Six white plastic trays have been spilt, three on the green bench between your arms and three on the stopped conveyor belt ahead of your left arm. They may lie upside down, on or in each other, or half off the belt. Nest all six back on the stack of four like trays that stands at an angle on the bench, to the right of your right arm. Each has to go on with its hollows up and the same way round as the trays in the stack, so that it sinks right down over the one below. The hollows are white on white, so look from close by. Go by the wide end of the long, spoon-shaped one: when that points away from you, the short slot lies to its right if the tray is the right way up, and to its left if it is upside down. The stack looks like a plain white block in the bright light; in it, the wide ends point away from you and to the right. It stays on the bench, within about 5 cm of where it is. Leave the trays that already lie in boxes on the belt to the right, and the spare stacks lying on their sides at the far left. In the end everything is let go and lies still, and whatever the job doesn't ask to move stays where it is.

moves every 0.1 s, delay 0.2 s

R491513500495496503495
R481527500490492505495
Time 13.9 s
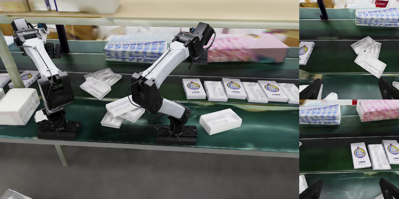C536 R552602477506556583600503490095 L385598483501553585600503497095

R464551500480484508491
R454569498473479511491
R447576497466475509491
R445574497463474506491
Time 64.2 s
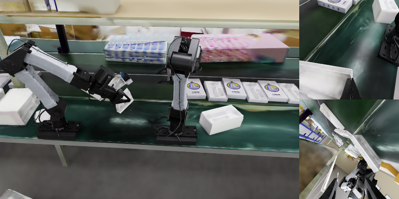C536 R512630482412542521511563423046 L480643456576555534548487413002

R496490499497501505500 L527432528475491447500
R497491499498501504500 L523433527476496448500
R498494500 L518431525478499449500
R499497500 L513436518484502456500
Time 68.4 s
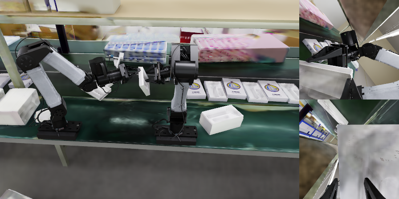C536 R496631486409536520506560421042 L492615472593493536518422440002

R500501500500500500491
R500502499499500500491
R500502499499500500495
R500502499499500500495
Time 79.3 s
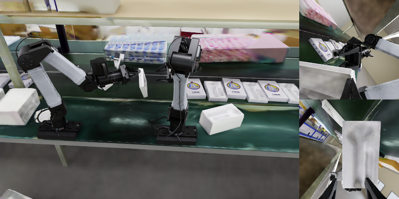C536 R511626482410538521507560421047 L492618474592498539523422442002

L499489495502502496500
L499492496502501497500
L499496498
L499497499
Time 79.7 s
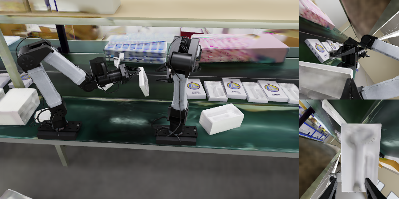C536 R511626482410538521507561421047 L492616473593494537519422441002

L499498500
hold
hold
hold
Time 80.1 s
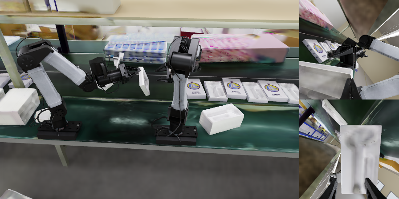C536 R511626482410538521507561421047 L492615473593493537518422440002

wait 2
R496503504
R493507508500499501500
R485510512
R482510515
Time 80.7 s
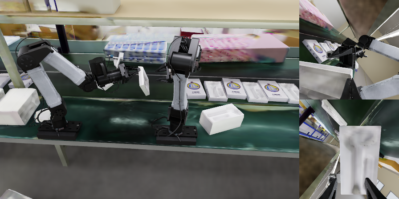C536 R510628482410538520508561421047 L492615473593493537518422440002

R487506514
R488500515502503502500
R488498515502504502500
R489498511501503502500
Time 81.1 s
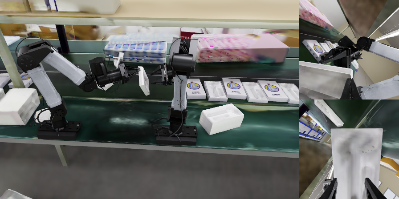C536 R504631484409538518510560420047 L492615473593493537518422440002

R491497510501503502500
R493496511502503502500
R494496508502502502500
R494496507502502501500
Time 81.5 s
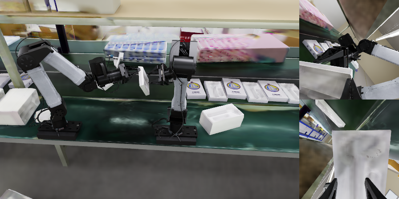C536 R500632485409538518509559420047 L492615473593493537518422440002

R494495508502502501500
R493496507
R492497506
R491497505 L502500498
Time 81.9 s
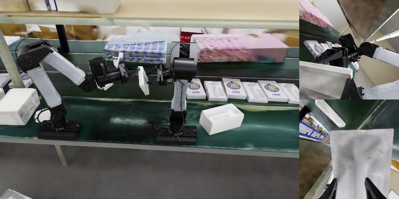C536 R499632486409537519507559420047 L492615473592493538519422440002

R491497504 L502500498
R493496504 L502499497
R495495503 L502499497
R497495503 L502498497
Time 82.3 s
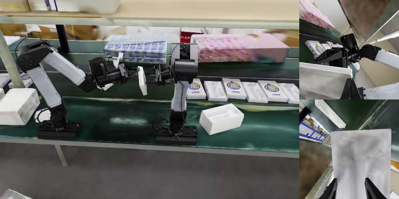C536 R497633486410538520507559419047 L491616473592493539520422440002

R497495503 L502498498
R497495503503499501495 L502498498
R497495503503499501495 L502498498
R498495503503499501491 L502498498
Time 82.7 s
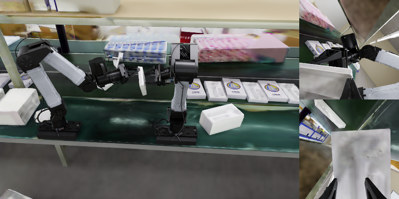C536 R497633486410538520507558419045 L491616473592493539520422440002

R498495502502500501491 L501498498
R499496501502500501491 L501498499
R499497500501500501491 L501497500
R499498500500499501491
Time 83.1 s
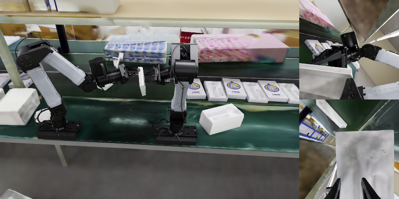C536 R496632487410537521506560420033 L492616473593493537519422440002

R499500499500499501491
R499500499499499501491 L500498502
R499500499499499501491 L500498502
R499500498499499501491 L500497503
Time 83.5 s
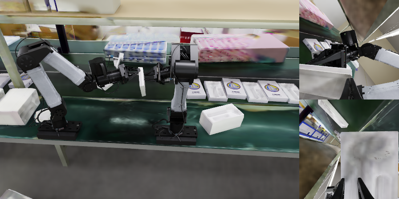C536 R496632487410537521506561421020 L492616472593494536518422440002

R499500498499499501492 L499497504
R499500498499499500494 L499496504
R500501499499500500495 L499496504
R500501500499500500495 L499497504
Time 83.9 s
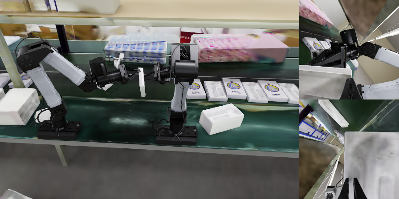C536 R496632487409536521506561421008 L492616472593494535518422440003

L499497504
L499497503
L499497502
L499498501
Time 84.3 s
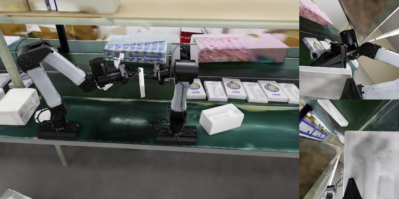C536 R496632487409536520507561421000 L492616472593494536518422440003

R502500501
R502500502
R502500502
R502500502
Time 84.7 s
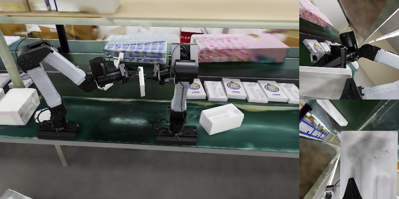C536 R496632486409536519507560421000 L492615473593493537518422440003

R502500502
R502500502
R502500502
R502501502
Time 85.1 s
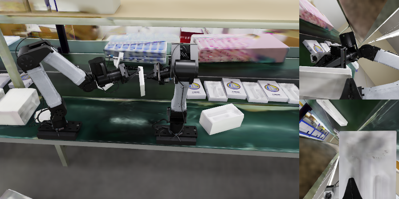C536 R496632486409536519507560421000 L492615473593492537518422440003

hold
R509500500500501499510
R517498499500501499510
R524494496500501499538 L500502500
R523492491501499499532 L500504501
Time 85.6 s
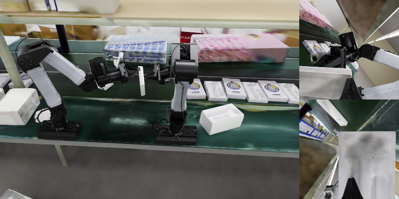C536 R498632487409537520506560420009 L492614473593491537517422439003

R518491486501498500516 L500504501
R511493484 L500504500
R508494485499497501510 L500504500
R507494488499498502510 L500504501
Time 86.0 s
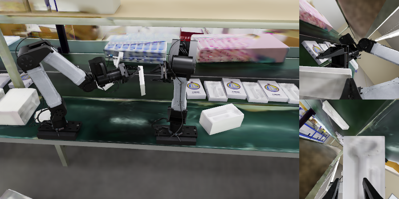C536 R506629486410538522507561421040 L492614473593491537517422439003

R508494491500499501505 L500504500
R507495491 L500503500
R506495492
R506495493
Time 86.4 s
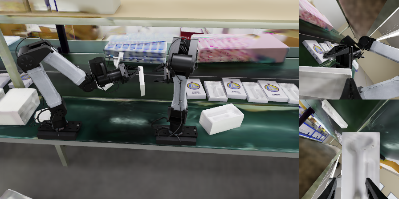C536 R508628484410538522507562422049 L492615473593492537518422440003

R506496493
R504498494
R502499494
R500500495
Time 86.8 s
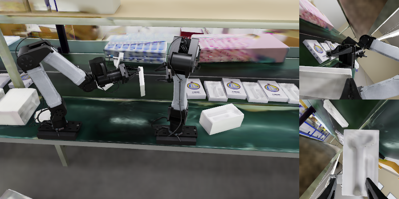C536 R510627483410537522507563422049 L492615473593493537518422440003

R501501496
R501501497
R501501498
R500501498
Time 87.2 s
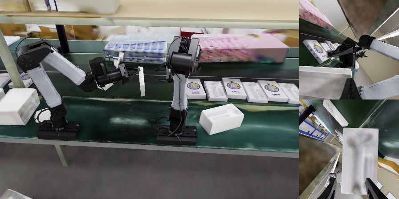C536 R510626483409537521507563423049 L492615473593493537518422440003

hold
hold
hold
hold
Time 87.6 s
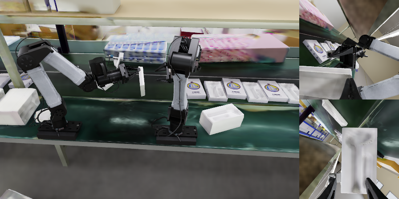C536 R510626482410537521508562422049 L492615473593493537518422440003

hold
R494505506498496504500
R488510513498492507500
R478513517498490510500
R471510515501490510500
R476502512505494508500
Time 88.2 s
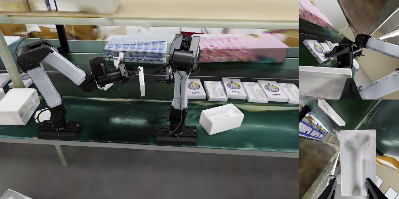C536 R508630484407535512510556418049 L492615473593493537518422440003

R479499511505498507500
R481498510504500506500
R482499507502500505500
R484498503502501505500
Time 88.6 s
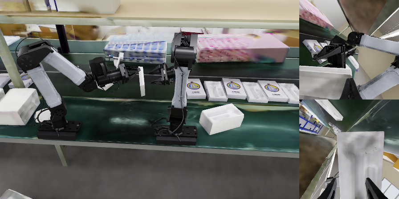C536 R501632487405530506513558420049 L492615473593493537518422440003

R486496502502501504500
R490495501502501504500
R490495502502501504500
R490496501502501504500
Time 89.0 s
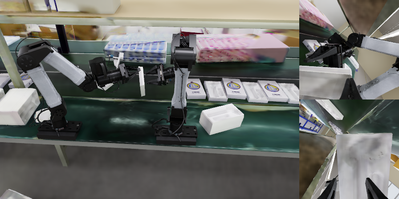C536 R498633487405530506513558420049 L492615473593493537518422440003

R489496499502500503500
R488495499503500503500
R488495500503500503500
R489496499503500503500
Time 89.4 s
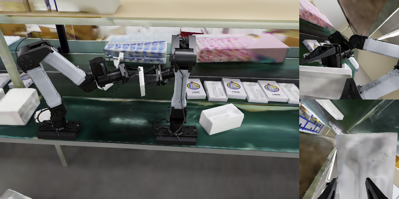C536 R496633487405530507512557419049 L492615473593493537518422440003

R493496501503500503500
R495496501503500503500
R496496500503499503500
R496497498503499503500
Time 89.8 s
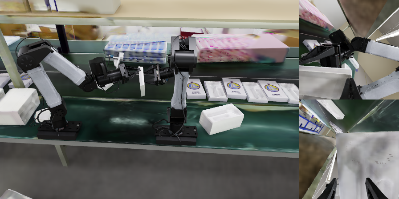C536 R494633488405530508511558419049 L492615473593493537518422440003

R496497497503499503495
R497496497502499503495
R498495499502499502491
R499497500502499502491
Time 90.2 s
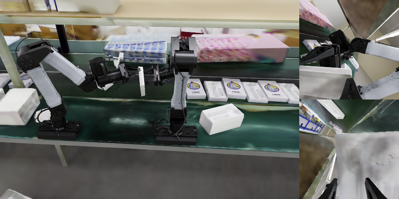C536 R493633487404528508511558419045 L492615473593493537518422440003

R499498500501499501491
R500499501501500500491
R500500500501500500491
R500500500501500500491
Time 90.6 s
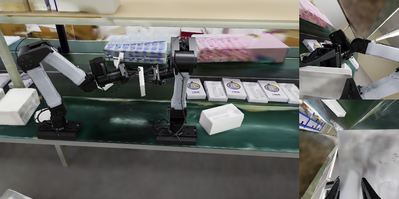C536 R493632487404527508510559420035 L492615472593493537518422440003

R500500500500500500495
R500500500500500500495
R500500500500500500495
R500500500500500500506
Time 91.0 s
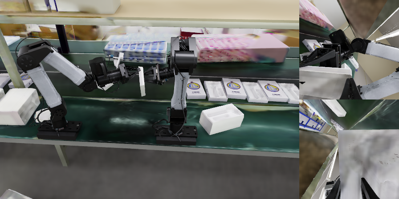C536 R493632487404526508510559420033 L492615472593493537518422440003

hold
hold
L500500500500500500524
L500500500500500500524
L500500500500500500514
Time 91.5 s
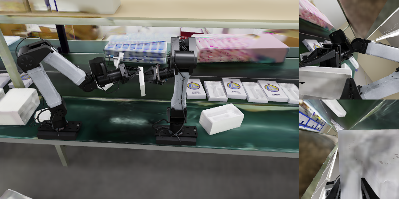C536 R493632487404526508510559420033 L492615472593493537518422440012

hold
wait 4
R510501500500501497500 L487502501500500502500
R520502501501502495500 L473505502500499503500
R540508499503506483500 L480519517500497516500
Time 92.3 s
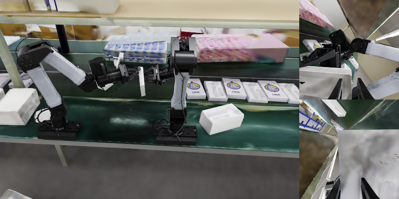C536 R493632487404526508510560421033 L492615472593493537518422440026

R558515498503510472500 L495534533500494529500
R573521487502512460500 L509549545498495541500
R581521479501511453500 L511557548496497547500
R587520473499509449500 L504562548493499550500
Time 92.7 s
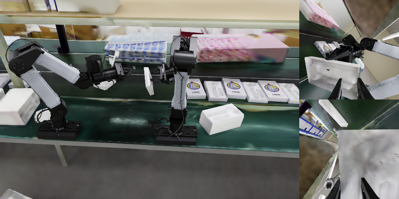C536 R508634489412542521512563423033 L487618481590507543534427441026

R590520471496507448500 L497567544491501552500
R592519468493505449500 L490569541488503553500
R594516465491504450500 L486569538487504554500
R593512458488504451500 L482571536486506555500
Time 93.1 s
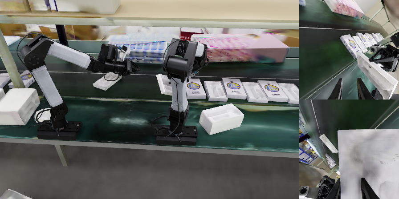C536 R535638485445576535529557423033 L489630499576547545565446447026

R591508452486505453500 L477572534485508556500
R588509444483507457500 L467569536483509553500
R587509440481510460500 L456563537481510549500
R579515441480511467500 L437550538478509540500
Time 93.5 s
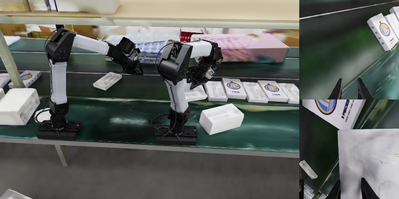C536 R558641475480592533541538417033 L490644514552578536580471448026

R571520443480512472500 L423538538475508533500
R556519453482510480500 L411521532474505522500
R546514462485508484500 L407509525474504514500
R532507476489505488500 L408498512475503505500
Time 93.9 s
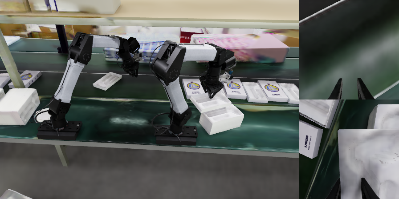C536 R581646457513597518536512407033 L472656537522596519585491448026

R521505484492503492500 L412491506477502499500
R513503489494502495500 L421488497481502496500
R510503491495502496500 L429486493483501493500
R508504490495503497500 L447490487486502494500
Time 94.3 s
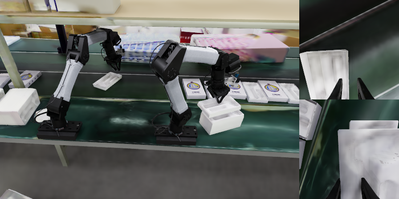C536 R587647454521597513534505406033 L442651549521597508587485454026

R507504491495503498500 L464492485488503494500
R506503492496502498500 L483499482489504496500
R505502495497502499500 L497503482490504497500
R503501497 L503506483490503498500
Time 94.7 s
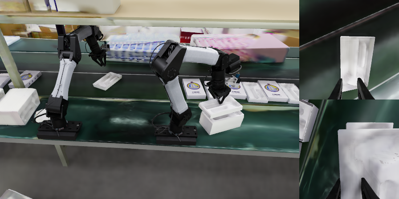C536 R588648453523597511534503406033 L426646551526597505588479457026

L503507485491502498500
L502507486492502498500
L502506486492501499500
L501506488493501499500
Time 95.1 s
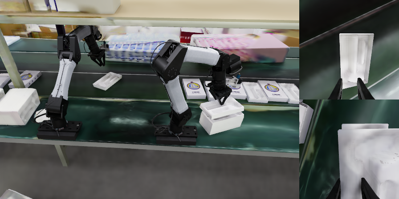C536 R589648451524597508533500405033 L426646550528596502586476455026

L500506490494500500500
L500502494496500500500
L500499497
hold
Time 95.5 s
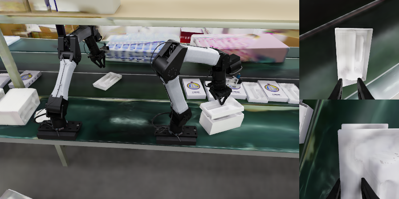C536 R589648451524597508533500405033 L426648547528596496586473456026

hold
hold
L500499502
L500499502
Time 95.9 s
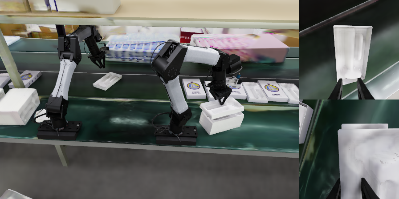C536 R589648451524597508533500405033 L426648546528596495586472457026

hold
hold
hold
hold
R503500502 L502505508503499498500
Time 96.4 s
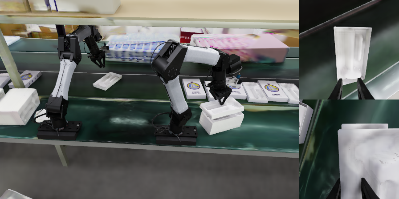C536 R589648451524597508533500405033 L426647547529596496586473456026

R506501503 L504508516506499496500
R509502504 L506516524509498494500
R513502505501502498500 L507521528511497493500
R514502506501502497500 L507525528511497493500
R514502506501502497500 L505521529512497494500
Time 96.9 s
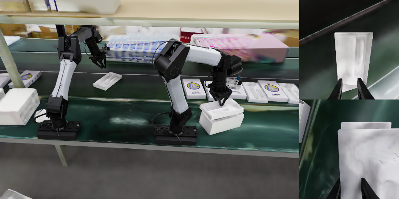C536 R590650452521598507532499405033 L428653550532595498585471455026

R511500505502501497500 L503507525512497495500
R509501504502501497500 L501506520510497496500
R507503504502500497500 L500507515507497497500
R505503503 L499502512506497497500
